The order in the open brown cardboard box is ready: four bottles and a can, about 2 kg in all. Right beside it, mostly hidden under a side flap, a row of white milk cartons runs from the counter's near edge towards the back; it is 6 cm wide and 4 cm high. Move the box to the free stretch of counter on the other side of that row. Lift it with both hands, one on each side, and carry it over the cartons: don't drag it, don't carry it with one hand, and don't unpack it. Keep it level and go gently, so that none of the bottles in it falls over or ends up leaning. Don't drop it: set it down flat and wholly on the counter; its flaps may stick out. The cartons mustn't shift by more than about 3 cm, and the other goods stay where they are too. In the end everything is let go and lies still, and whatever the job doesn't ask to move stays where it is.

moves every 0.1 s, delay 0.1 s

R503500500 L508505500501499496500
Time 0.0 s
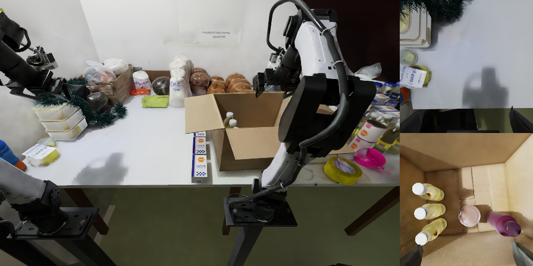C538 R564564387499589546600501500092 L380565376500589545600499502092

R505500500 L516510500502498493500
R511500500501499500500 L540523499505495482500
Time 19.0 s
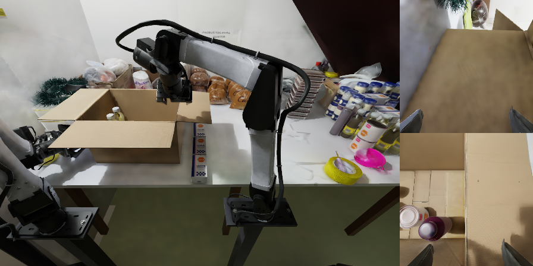C538 R480571385500581558600499502069 L377613389548519586507402518092

hold
hold
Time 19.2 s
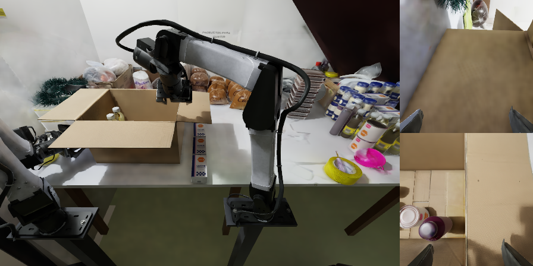C538 R480571385500581558600499502069 L377613389548519586507402518092

hold
hold
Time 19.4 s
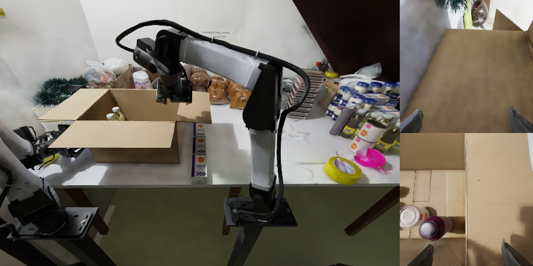C538 R480571385500581558600499501069 L377613389548519586507402518092

hold
hold
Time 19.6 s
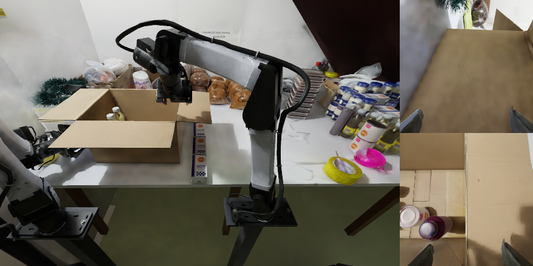C538 R480571385500581558600499501069 L377613389548519586507402518092

hold
hold
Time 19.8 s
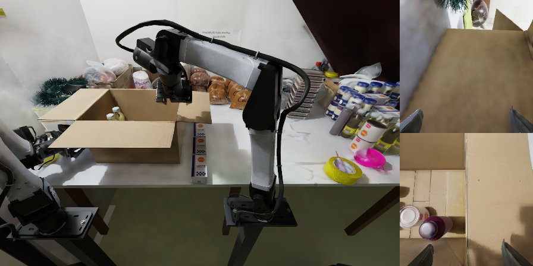C538 R480571385500581558600499501069 L378613389548519586507402518092

hold
hold
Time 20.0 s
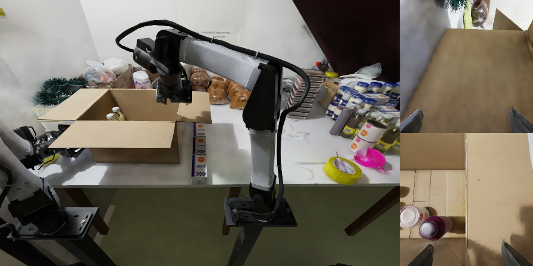C538 R480571385500581558600499501069 L378613389548519586507402518092

done
